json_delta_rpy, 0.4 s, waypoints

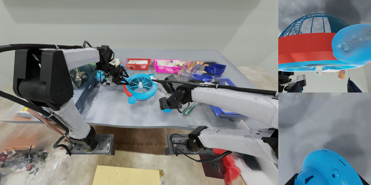R 206 -158 60, 26 2 -96, 11 -99 0, 70. L 351 91 147, 10 -68 -73, 99 10 5, 61. Camera -76 17 564, 61 -1 -79, 0 -100 1

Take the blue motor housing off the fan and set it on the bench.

{"right": {"position": {"x": -6.3, "y": -3.5, "z": -22.6}, "rotation": {"roll": -0.1, "pitch": 0.8, "yaw": 0.6}, "grip": 0.64}, "left": {"position": {"x": -4.3, "y": -7.4, "z": -3.4}, "rotation": {"roll": -2.2, "pitch": 3.3, "yaw": 0.6}}}
